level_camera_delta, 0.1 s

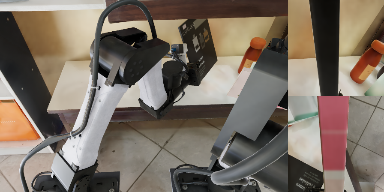R 306 334 379, 13 92 38, -32 40 -86, 11. L 180 439 573, 61 -2 79, 70 -45 -55, 7. Camera 550, -1 72 69, 100 1 0

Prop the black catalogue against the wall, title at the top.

R500500500500500500489 L504506526511530495493
